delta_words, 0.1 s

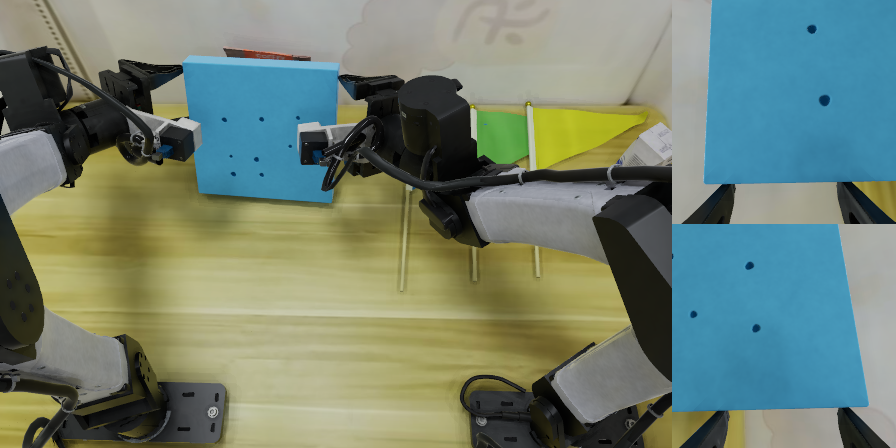R 4 578 448, -57 34 75, 8 -88 47, 71. L -216 579 471, 65 38 66, -8 89 -45, 68. Camera 720, -1 90 44, 100 2 0

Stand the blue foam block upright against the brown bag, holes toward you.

R left 8 up 11 near 6 tipaway 12 ccw 2 tipright 1 close 1 L right 6 up 8 near 5 tipaway 9 cw 4 tipright 4 open 1
